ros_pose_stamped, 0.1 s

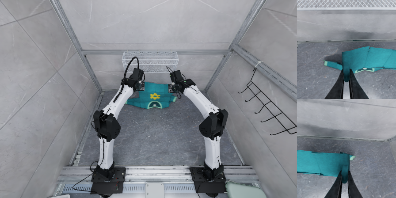R 540 -139 225, 67 -7 -74, 1 -100 9, 11. L 540 135 247, 70 -5 -72, -3 -100 3, 11. Camera -47 64 799, 64 0 -77, 0 -100 0
right_pose: {position: {x: 0.5400, y: -0.1388, z: 0.2247}, orientation: {x: 0.932, y: 0.019, z: 0.358, w: 0.043}}
right_gripper: {position: 0.0113}
left_pose: {position: {x: 0.5398, y: 0.1348, z: 0.2468}, orientation: {x: 0.927, y: -0.010, z: 0.375, w: 0.020}}
left_gripper: {position: 0.0113}

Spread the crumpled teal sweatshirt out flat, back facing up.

right_pose: {position: {x: 0.5022, y: -0.1422, z: 0.2375}, orientation: {x: 0.949, y: 0.006, z: 0.315, w: 0.001}}
right_gripper: {position: 0.0000}
left_pose: {position: {x: 0.5036, y: 0.1394, z: 0.2357}, orientation: {x: 0.951, y: -0.001, z: 0.310, w: -0.007}}
left_gripper: {position: 0.0000}
